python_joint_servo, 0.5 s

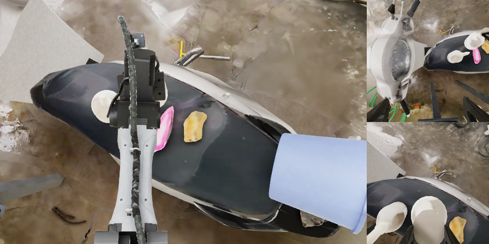R joints 26 118 84 -24 3 -7, 464 -19 1073, 51 18 -84, 50 -86 12, 38. L joints 12 77 99 -84 6 12, 275 271 1321, 48 -1 -87, -3 -100 -1, 93. Camera 280 -104 1853, 16 -6 -99, 44 -89 13
right.servo_j([0.447, 2.054, 1.472, -0.423, 0.058, -0.127])
right.gripper.move(0.038)
left.servo_j([0.213, 1.338, 1.727, -1.465, 0.110, 0.216])
left.gripper.move(0.093)

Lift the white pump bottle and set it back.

right.servo_j([0.468, 2.134, 1.443, -0.316, 0.036, -0.146])
right.gripper.move(0.000)
